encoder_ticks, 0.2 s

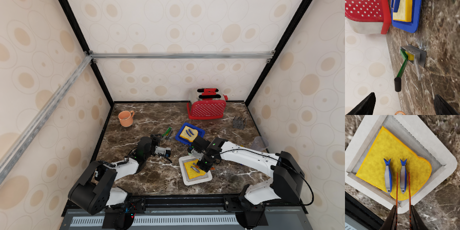R joints 50 85 57 -58 0 -2, 171 -108 86, 5 6 -100, 78 -63 0, 19. L joints -25 79 22 29 0 91, 328 144 98, 79 -39 -47, -42 21 -88, 78. Camera -121 66 879, 64 -1 -77, -1 -100 0
2619,3018,2697,1393,2053,2026,19,1760,2944,2294,2377,2052,3082,78

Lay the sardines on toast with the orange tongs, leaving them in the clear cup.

2602,2951,2700,1367,2049,2007,20,1760,2944,2294,2377,2052,3082,78
